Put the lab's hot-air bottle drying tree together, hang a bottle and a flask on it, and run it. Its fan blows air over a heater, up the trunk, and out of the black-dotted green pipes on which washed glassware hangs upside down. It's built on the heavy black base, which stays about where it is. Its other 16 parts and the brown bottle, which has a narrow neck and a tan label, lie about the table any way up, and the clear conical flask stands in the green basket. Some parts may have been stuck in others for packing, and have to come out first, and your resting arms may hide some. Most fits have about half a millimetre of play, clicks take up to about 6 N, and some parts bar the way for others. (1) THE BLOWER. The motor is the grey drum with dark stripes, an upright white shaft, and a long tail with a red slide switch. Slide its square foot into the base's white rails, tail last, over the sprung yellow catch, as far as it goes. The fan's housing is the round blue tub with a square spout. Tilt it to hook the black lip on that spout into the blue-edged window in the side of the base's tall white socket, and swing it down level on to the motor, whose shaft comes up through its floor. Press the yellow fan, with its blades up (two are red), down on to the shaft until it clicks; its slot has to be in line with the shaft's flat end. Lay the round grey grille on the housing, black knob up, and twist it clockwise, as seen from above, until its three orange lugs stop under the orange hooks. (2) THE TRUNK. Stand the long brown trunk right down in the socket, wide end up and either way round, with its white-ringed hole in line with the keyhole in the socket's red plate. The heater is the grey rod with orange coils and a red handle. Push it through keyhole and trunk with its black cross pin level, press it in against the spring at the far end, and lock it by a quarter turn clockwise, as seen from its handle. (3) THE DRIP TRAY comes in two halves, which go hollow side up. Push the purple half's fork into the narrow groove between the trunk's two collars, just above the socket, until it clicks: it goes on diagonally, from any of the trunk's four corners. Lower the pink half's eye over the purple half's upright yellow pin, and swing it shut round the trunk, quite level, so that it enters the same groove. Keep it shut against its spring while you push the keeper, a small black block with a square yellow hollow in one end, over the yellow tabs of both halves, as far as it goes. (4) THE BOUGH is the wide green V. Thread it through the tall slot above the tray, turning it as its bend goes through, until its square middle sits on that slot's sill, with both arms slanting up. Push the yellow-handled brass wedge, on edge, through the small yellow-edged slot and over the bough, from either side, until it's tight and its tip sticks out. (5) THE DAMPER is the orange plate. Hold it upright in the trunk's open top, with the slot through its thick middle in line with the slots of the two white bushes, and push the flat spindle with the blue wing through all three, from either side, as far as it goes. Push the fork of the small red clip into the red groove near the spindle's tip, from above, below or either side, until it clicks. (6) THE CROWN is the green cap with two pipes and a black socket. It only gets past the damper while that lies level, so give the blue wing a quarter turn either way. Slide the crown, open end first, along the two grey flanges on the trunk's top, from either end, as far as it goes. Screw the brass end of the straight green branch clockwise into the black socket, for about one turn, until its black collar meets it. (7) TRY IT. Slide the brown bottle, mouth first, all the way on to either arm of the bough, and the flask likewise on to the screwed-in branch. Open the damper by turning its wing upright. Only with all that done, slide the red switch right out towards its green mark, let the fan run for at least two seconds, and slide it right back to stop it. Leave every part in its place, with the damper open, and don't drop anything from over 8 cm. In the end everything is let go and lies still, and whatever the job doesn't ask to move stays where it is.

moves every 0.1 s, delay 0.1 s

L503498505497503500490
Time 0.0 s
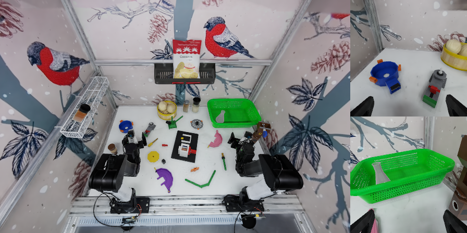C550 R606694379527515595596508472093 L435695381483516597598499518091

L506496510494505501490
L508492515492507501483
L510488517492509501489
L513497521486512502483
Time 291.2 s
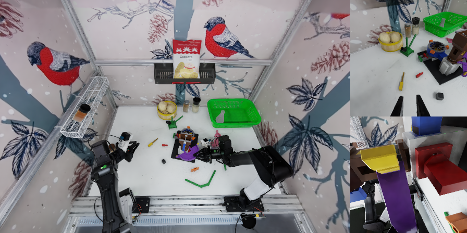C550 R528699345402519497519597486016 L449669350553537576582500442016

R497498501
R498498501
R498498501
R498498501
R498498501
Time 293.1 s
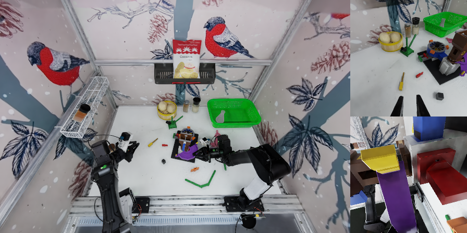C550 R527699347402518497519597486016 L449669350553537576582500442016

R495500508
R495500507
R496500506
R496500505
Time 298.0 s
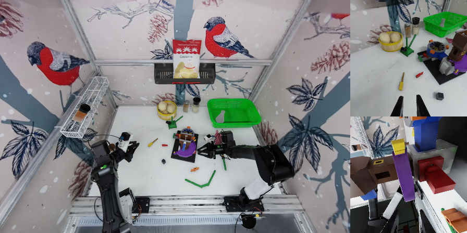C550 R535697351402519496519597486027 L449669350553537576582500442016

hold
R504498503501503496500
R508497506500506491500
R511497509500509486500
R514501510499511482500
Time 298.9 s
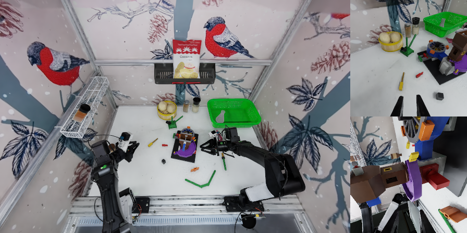C550 R540691355408539510537591484027 L449669350553537576582500442016

R524510511495517473500
R525510511495518472500
R526512511495518472500
R526514510494519472500
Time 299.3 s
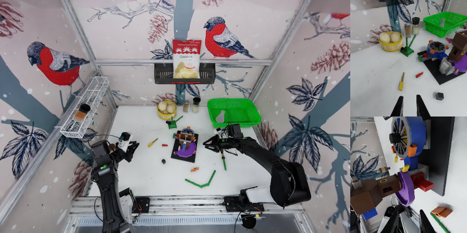C550 R546690359422558523554581478027 L449669350553537576582500442016

R526516510494519473500
R527516510494519473500
R528517511495520473500
R528517512496520472500
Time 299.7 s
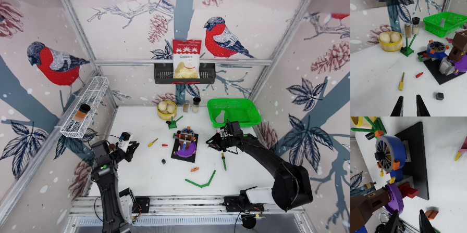C550 R552691362444577531569564466027 L449669350553537576582500442016

R529519512496520472500
R530521513496520472500
R531526513496521472500
R532529513496521472500
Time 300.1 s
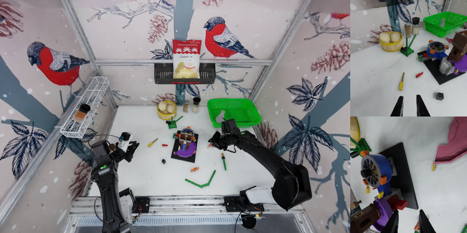C550 R557695365468588536576547455027 L449669350553537576582500442016

R532529513497521472500
R533527514498521472500
R533526514499521471500
R532524513500520472500
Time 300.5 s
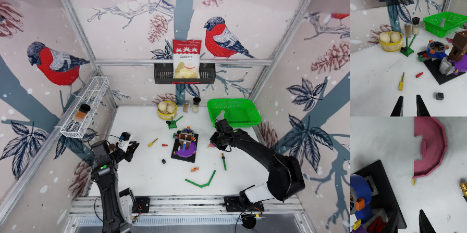C550 R563701368491593536577529444027 L449669350553537576582500442016

R527518509500516478500
R526515508501515480500
R524513507501514481500
R521514507501513481500
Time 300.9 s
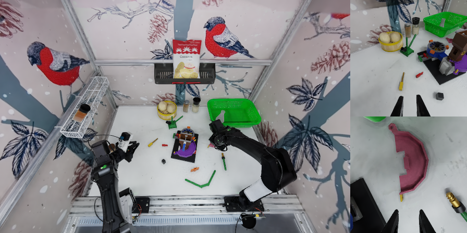C550 R568705370510593536574517435027 L449669350553537576582500442016

R518512504500510484500
R517510503501509486500
R517508503501509486500
R517510503500509486500
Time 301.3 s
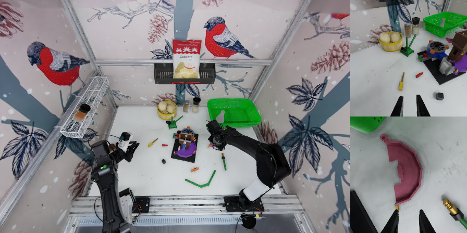C550 R570707372521591535571510430027 L449669350553537576582500442016

R516511503500509485500
R517511502500509485500
R515509501500508487500
R514506500500506489500
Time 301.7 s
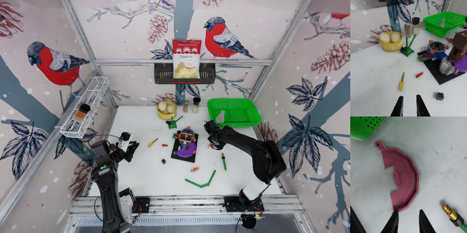C550 R571709373529590534568506427027 L449669350553537576582500442016

R512505499500505491500
R511504498500504491500
R510505498500503492500
R510505498500503492500
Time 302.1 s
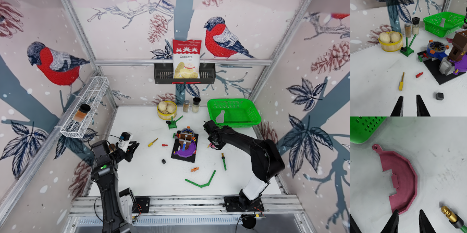C550 R573710373532589534567504426027 L449669350553537576582500442016

R508504498500503493500
R507503498500502495500
R505501498500501497500
R503500499
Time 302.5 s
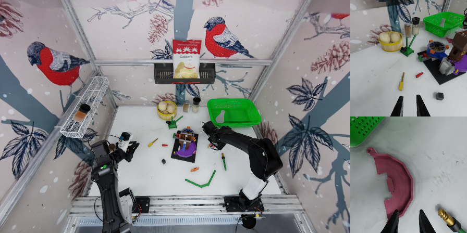C550 R574710373537587533566501425027 L449669350553537576582500442016

hold
hold
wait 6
R504510502
R507517504499500500500
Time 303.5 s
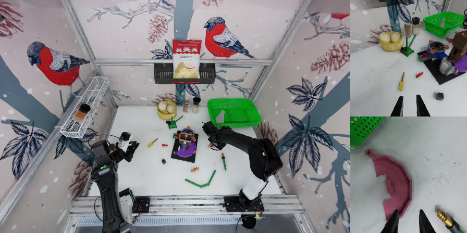C550 R575711373538587533565500424027 L449669350553537576582500442016

R506519506
R505519508
R503516509
R502514510501499501500
